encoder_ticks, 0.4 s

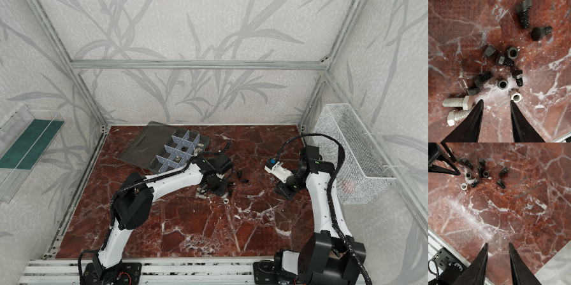R joints -14 75 65 -68 -19 -55, 258 -310 154, 27 27 -93, 69 -72 -1, 31. L joints -52 125 102 -50 0 -26, 304 -79 51, 17 -22 -96, -43 -89 13, 40. Camera -118 -62 888, 64 0 -77, 0 -100 0
1894,2902,2784,1278,1835,1418,31,1458,3471,3205,1483,2043,1748,40

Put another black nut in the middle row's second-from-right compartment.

1894,2902,2784,1278,1835,1418,31,1451,3473,3211,1486,2033,1737,41
